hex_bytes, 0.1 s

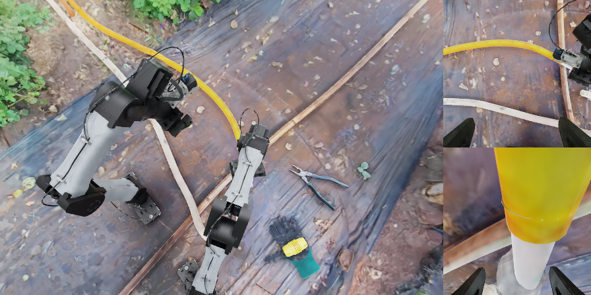R 89 969 179, 0 98 -20, 98 4 18, 69. L -121 692 313, 36 88 30, 64 0 -77, 91. Camera 1002, 0 96 29, 100 0 0

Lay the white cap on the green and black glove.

80480580380080080054B800800800800800800001
